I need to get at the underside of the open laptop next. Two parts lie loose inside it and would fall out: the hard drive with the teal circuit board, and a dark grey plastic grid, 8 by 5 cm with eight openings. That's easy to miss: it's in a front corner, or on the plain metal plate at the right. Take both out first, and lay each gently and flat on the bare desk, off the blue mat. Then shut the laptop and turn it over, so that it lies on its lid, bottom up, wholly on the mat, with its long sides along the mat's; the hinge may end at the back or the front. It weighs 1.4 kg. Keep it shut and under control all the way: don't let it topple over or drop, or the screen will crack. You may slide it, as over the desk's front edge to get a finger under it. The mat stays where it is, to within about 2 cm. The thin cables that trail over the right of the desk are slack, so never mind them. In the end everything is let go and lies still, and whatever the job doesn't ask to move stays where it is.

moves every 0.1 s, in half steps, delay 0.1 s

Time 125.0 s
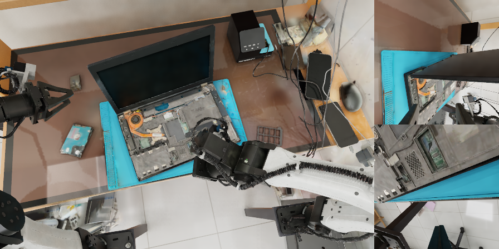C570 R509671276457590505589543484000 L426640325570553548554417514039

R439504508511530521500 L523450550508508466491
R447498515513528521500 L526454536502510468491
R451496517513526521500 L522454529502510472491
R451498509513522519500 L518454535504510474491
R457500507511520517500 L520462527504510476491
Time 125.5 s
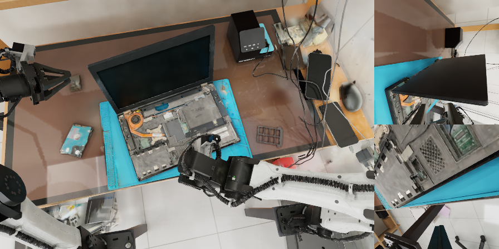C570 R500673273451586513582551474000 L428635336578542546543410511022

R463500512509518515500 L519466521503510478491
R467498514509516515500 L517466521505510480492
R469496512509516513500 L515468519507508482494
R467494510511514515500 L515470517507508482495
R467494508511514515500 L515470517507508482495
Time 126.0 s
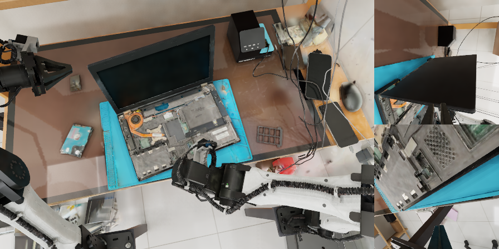C570 R496675272449584518578554469000 L429632339582538542537408512006

R471492512511512513500 L513472517509508485500
R477492515509510511500 L511476511509506487500
R481490517509508509500 L512478507507504486500
R483490515509506509500 L510478507509502489500
R483488515509506509500 L507480508509502491500
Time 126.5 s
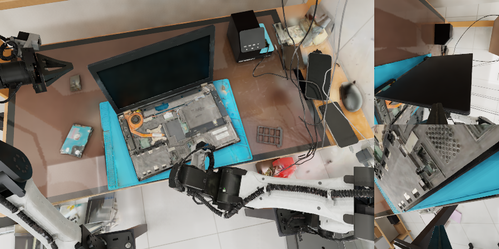C570 R494675272448583520576556467000 L430631341584536540534407511000

R483488515509506509500 L507480508509502491500
R485490511507504508500 L505484508508502493500
R490494507504504506500 L504488506506502494500
R494496504 L502496502
hold
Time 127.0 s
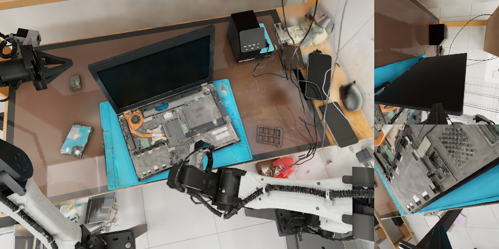C570 R492674273445580524573560467000 L431629342586531541530405507000

hold
hold
hold
R500526506 L528500506498502500500
R497552512 L557500514
R499550512 L555500511
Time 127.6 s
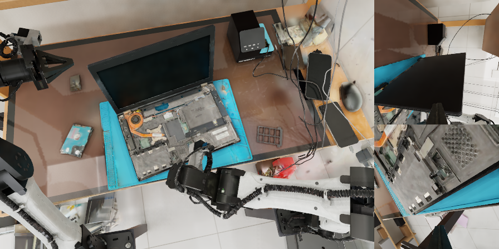C570 R491675274445580525573560467000 L433629342587530540529405508000

R499536512 L563484514504502502500
R495510520 L561462518512500507500
R493500518 L543458515512498507500
R495502512 L530458500512496507500
R496500504500494502500 L519464485510494507500
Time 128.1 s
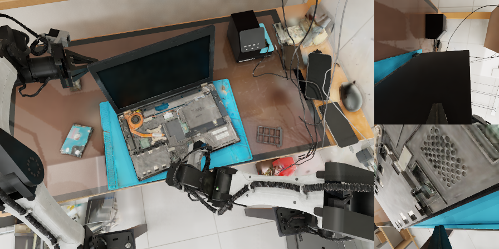C570 R491681276446580526573560466000 L447632344589529534527404511000

R498498502500494500500 L514468467508494506500
R498498502500494500500 L513462457509496509500
L518458443509498509500
L525458423505498508500
L532458410506500506500
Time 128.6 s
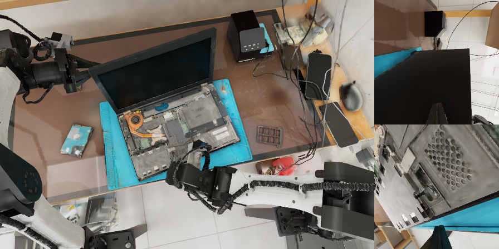C570 R490681276446580525573560467000 L450631338588531535529405510000

L536462402506502506500
L531466424506502506500
R509488483503506508534 L535476424508502506500
R520480465509512517534 L539486418506504506500
R528472462511518523519 L542494412504504506500
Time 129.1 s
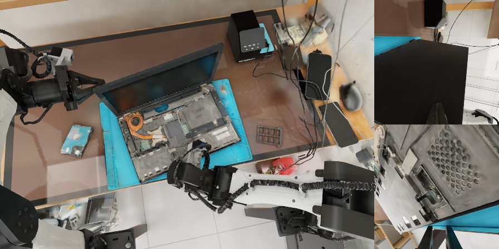C570 R491681275444579525573561468024 L454628324588532535531405510000

R536470464513524523500 L544502413503504508500
R525454482516530529500 L546512413501504512500
R516442495520532535500 L546518413499504514500
R514442505522532537500 L545530417497506522500
R515446513522534537500 L539542420492506528500
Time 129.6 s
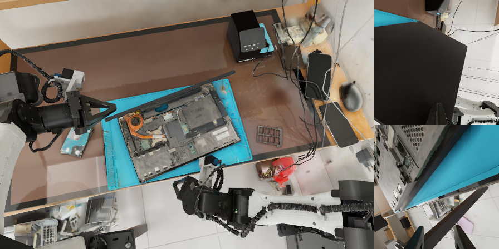C570 R497680267439572534565569468033 L462630309588535532535407508000

R515448519522532535500 L535552426490504533500
R513444523522532537500 L529564428488502537500
R512442525524532538500 L524574429488502539500
R514444525522532537500 L518576435488500539500
R516446527524532538500 L513582445487498541500
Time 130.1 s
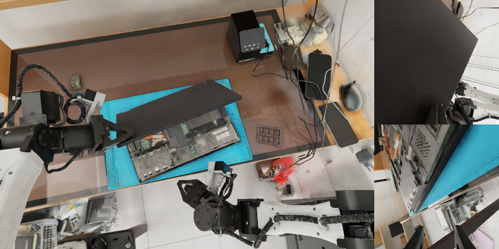C570 R500677268436558550550581471033 L471638295583550523550414508000

R520452529524532538500 L509588452489496543500
R520460527522530533500 L505582460492494540500
R524466528524532534500 L500586468493494540500
R526462530526536536500 L496586476495492540500
R532460532530538538500 L495586484495492540500
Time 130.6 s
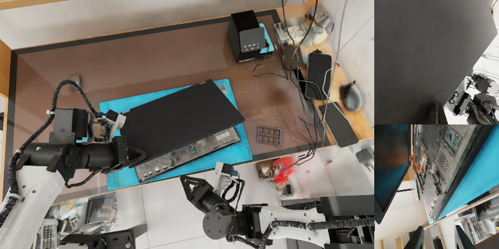C570 R501672271435539565532592477033 L477652284574566513565425512000

R534456532532538540500 L491580491498492538500
R528458526524530532500 L486566501502490532500
R523458517516522525500 L484560507502488528500
R517460509509514519500 L483558509502488524500
R518476505505510510500 L483558509502488524500
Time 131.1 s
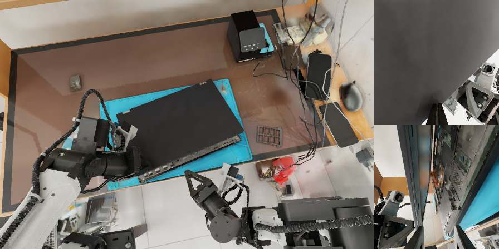C570 R503669275440520578514598486033 L479663279564576507575436513000

R518488501504508504500 L481546513503488520500
R518494501504508502500 L481532515505488516500
R514496501502506500500 L471494514507488514500
R510498501 L465462512507490514500
R506500500 L459440513509490513500
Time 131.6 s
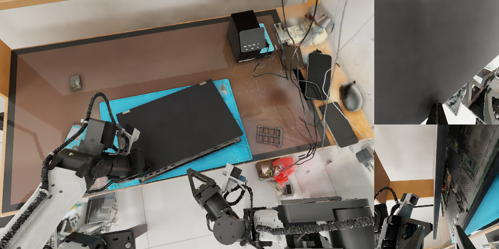C570 R505667276443516580511599488033 L479666278561579505578439515000

L439428516513490513540
L419434513513492513540
L416448505507494512540
L410466498507498514540
L406478496505500512540
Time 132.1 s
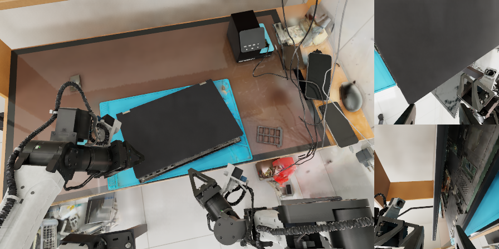C570 R506667276443516581511599488033 L470655282559580510579440517048

L404488496505500512526
L404490498505502512511
L406490498505506512500
L408490498505506512500
L406492496503506514500
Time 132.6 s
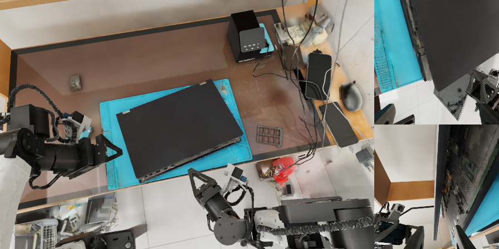C570 R506666276443516581510599488033 L453651283556582514580442518093

L404492492503506514500
L406492490501504516500
L404494490501504516500
L407494488499506516500
L409496486497504516500
